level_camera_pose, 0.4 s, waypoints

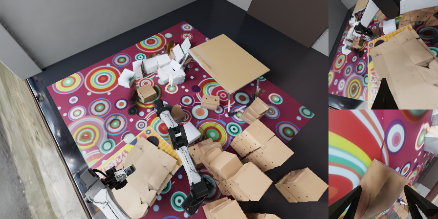R 32 1187 672, 31 82 49, 32 -57 76, 91. L -190 891 181, 43 65 63, 54 37 -75, 0. Camera 1260, 0 86 51, 100 0 0
R508797418531582549532443576091 L452723295543565563554537425000

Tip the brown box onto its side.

R511802415532584544531447579090
